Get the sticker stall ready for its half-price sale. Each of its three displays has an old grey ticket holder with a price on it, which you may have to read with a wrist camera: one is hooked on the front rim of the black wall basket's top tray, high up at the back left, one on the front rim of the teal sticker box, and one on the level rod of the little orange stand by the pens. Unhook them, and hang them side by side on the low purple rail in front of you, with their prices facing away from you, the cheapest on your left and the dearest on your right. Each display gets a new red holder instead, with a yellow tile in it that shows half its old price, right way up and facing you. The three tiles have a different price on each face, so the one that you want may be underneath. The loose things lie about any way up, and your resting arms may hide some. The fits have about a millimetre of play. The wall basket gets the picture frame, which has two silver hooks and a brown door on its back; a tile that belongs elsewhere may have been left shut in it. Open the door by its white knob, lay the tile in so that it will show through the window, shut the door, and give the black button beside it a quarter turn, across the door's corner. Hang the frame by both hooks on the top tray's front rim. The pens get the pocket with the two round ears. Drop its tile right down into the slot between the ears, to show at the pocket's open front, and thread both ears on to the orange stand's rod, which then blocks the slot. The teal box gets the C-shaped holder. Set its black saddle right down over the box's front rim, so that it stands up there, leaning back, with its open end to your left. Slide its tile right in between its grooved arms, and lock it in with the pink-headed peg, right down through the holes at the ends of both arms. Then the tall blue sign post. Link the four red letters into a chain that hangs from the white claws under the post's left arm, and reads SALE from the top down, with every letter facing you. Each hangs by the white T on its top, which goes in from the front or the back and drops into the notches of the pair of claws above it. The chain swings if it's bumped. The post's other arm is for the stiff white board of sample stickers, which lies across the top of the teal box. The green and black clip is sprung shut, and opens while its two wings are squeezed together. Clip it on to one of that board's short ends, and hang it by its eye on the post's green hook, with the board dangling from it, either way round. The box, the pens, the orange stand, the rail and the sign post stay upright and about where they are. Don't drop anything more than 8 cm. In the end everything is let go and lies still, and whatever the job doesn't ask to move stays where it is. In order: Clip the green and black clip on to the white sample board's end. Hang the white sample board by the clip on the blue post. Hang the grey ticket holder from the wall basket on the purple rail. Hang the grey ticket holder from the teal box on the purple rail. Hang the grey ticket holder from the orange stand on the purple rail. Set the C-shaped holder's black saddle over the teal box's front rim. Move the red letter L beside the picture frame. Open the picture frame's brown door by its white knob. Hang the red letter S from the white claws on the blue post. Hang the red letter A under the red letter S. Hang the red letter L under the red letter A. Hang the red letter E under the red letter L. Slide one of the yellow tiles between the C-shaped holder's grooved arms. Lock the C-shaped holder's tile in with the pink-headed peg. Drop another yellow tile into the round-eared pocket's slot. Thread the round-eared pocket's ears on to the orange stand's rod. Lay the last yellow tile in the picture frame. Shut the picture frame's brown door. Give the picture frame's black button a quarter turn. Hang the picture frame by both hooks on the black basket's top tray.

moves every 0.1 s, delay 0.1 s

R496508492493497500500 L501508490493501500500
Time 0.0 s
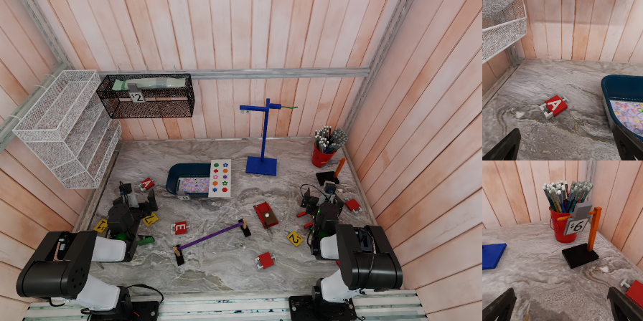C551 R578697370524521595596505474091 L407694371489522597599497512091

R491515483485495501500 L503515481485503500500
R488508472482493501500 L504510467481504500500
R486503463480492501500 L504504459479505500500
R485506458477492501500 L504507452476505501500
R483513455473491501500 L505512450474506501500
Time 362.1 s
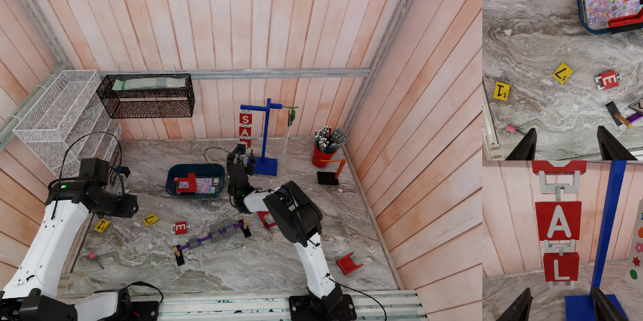C551 R505680409517498599599503483059 L411676343503593536599501489060

R500505501
R500504501
R500504501
R500504501
R500504501
R500504501
R500504501
R500503501
R500503501
R500503501
R500502501
R500502500
R500502500
hold
L503501496497508503512
R500502500 L505503491494515506512
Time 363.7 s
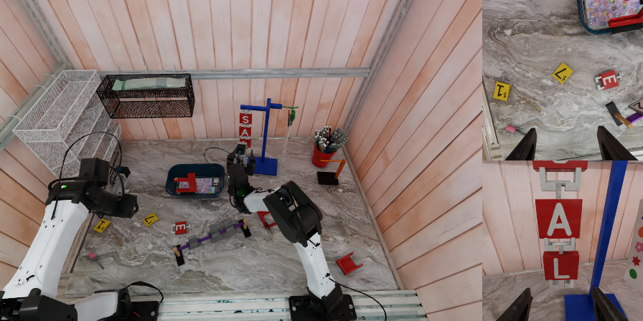C551 R505681409517499599599503483059 L411676343503593536599501489062

L512501492491520508506
L516501495489523510500
L520504498488525510500
L519508497487524510500
L518512496487524511500
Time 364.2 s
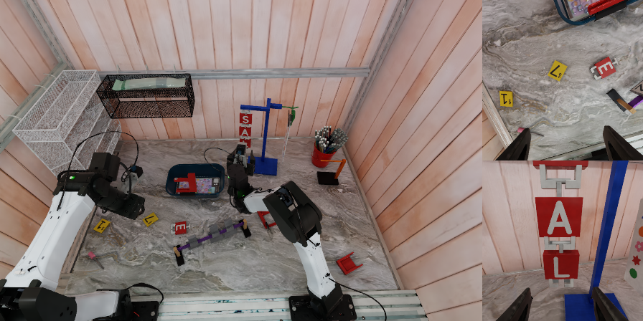C551 R505681409517499599599502483059 L417675343502596528594508466071

L517515496487524511500
L517519496488524511500
L516522497488523511500
L517523498488523511500
L517524499488524511500
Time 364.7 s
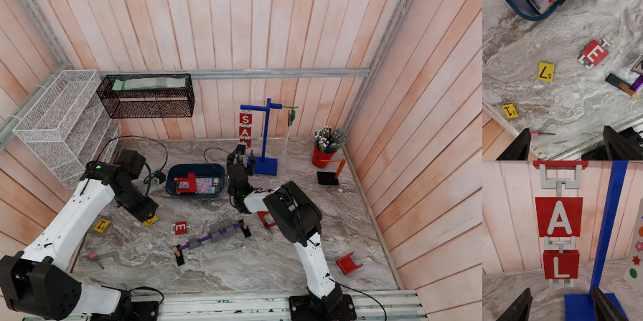C551 R505681409517499599599502483059 L425680343497599516578512439071

L518524500488524511500
L517524500489524511500
L518524502489523510500
L518525502490523510500
L520527504490522509500
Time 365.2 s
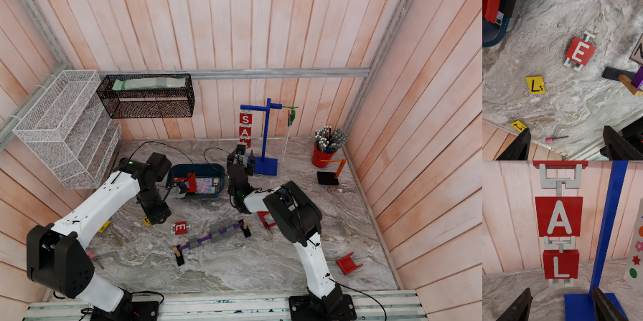C551 R505681409517499599599502483059 L433689344489599506555511417071

L521530504491521509500
L521535504491519508500
L519536503492517508500
L515532502493515507500
L511528501494512506500
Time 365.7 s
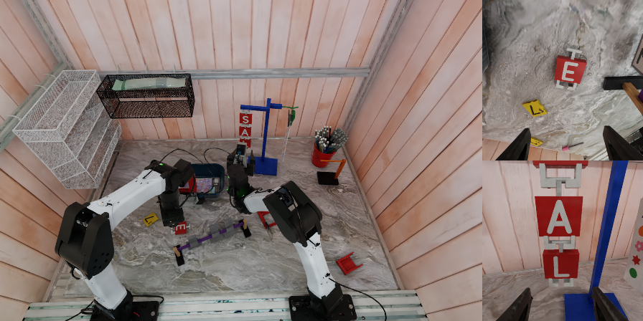C551 R505681409517499599599502483059 L442701346481598500533506406071

L508524499495510505500
L506522498495509505500
L505520496494508504500
L503519495494506504500
L502518494494505504500
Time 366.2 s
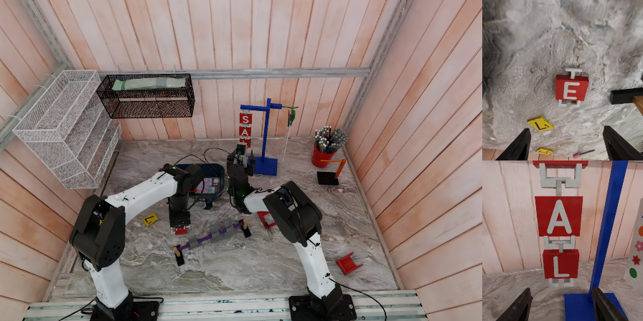C551 R505681409517499599599502483059 L446707348479598500523506403071

L502517494494505505500
L502517493494505505500
L501517492494505505500
L500514493494505504500
L499511493495504504500
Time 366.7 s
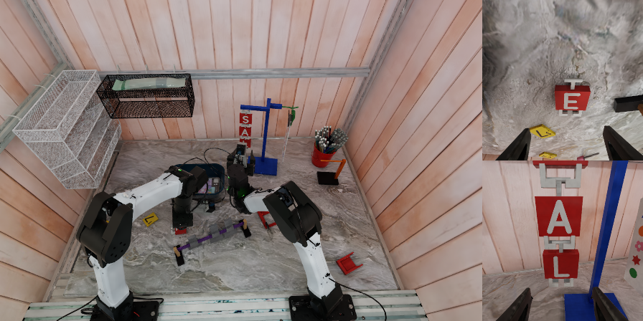C551 R505681409517499599599502483059 L447711349477597500519505402071

L498510492495503504500
L498509491495502503500
L498509491495502503500
L497509490494502503500
L497508491494502503500
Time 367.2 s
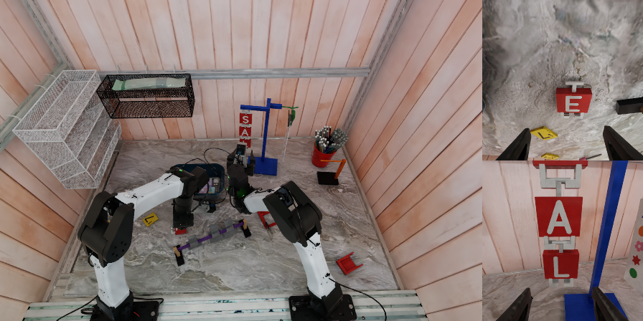C551 R505681409517499599599502483059 L448712349476597500517504402071

L497506492495501503500
L497503493497500502500
L498500495
L498500497
L498499498
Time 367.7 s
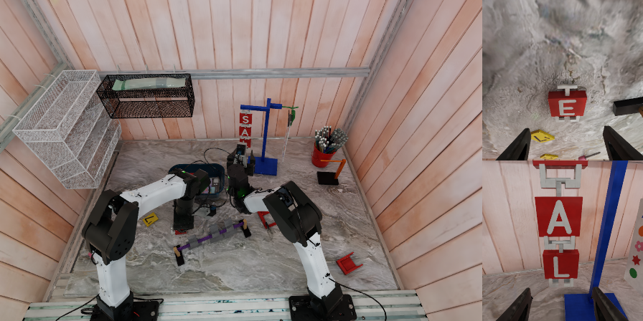C551 R505681409517499599599502483059 L447714347474597497516501401071

hold
hold
hold
hold
L498503501
L496507501
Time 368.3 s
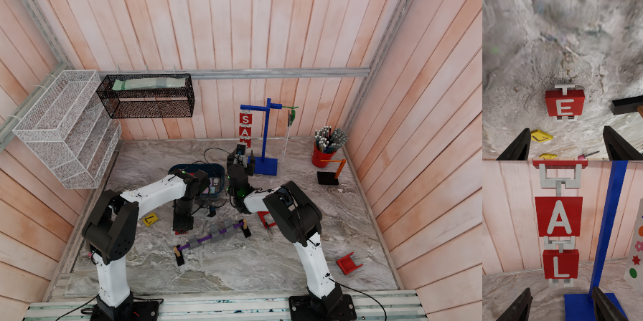C551 R505681409517499599599502483059 L447714347474596496516500401071

L495513501
L496515503
L497515506502500499500
L498513508
L500511508503500499500
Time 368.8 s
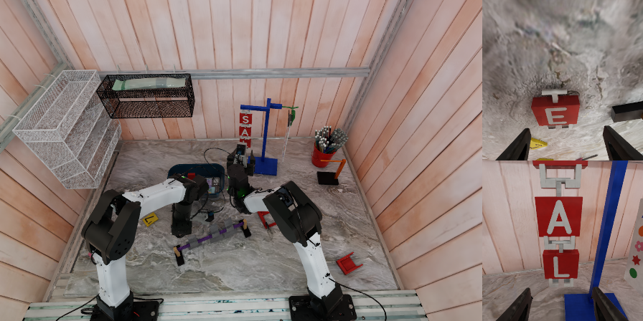C551 R505681409517499599599502483059 L445719344473596494516498401071

L499512506
L498513505
L498513506
L497514506
L498513506
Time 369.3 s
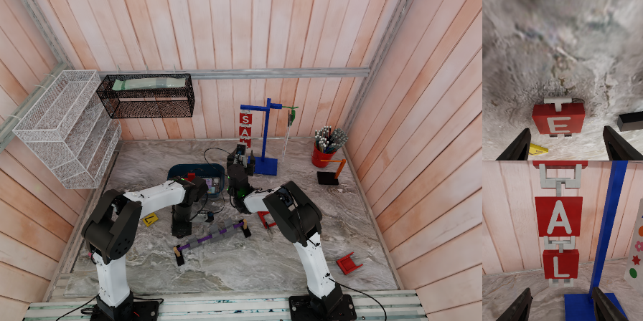C551 R505681409517499599599502483059 L444721345473596495517500401071

L499510505
L500507505
L500506505
L499506504
L499505504
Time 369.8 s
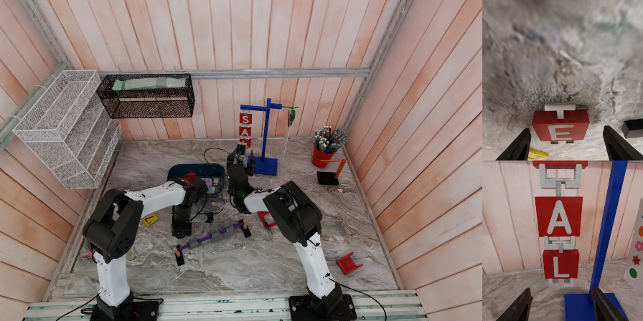C551 R505681409517499599599502483059 L444723345474596496517500401071

L499505503
L499503502
hold
hold
hold
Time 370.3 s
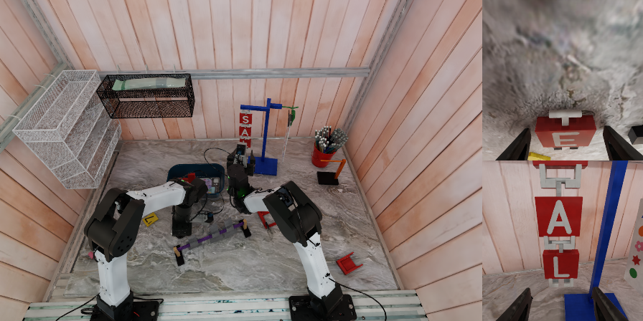C551 R505681409517499599599502483059 L444724346474596496516501401071

hold
hold
L500500500500500500468
L500500500500500500468
L500499500500500500484
L500500500500500500495
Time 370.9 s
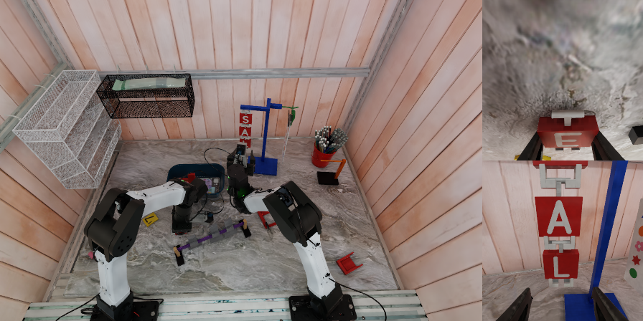C551 R505681409517499599599502483059 L444724346473596496516501401045

L500500500500500500495
L500500500500500500494
L500500500500500500504
hold
L504482500
L507465500
L507466500
L506472501
L503481498
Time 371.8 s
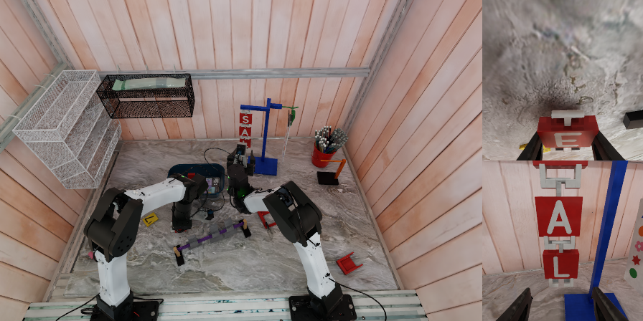C551 R505681409517499599599502483059 L444720347473596495516499401046

L504485498
L505485501
L506485502503500498500
L505487503503500498500
L504491503
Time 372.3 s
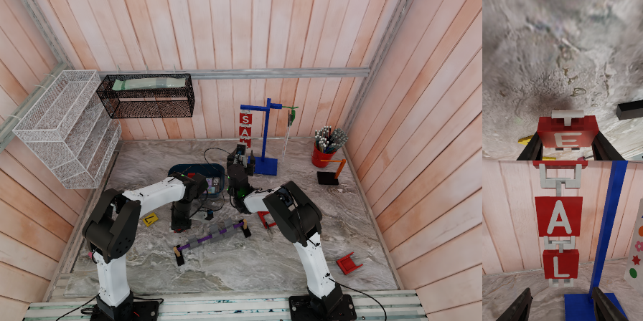C551 R505681409517499599599502483059 L444717346472596495516499401046

L502496501
hold
hold
hold
hold
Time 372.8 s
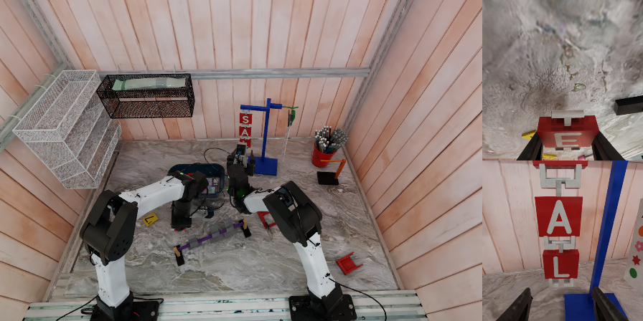C551 R505681409517499599599502483059 L445715346473596496516500401046

R504513494494501501516 L508500509504498496500
R509526487487502502516 L516498518509495492500
R510528486486502501508 L518498520510494491500
R515516476486504504500 L521493522511493488500
R518500468489505507500 L523487522511493487500
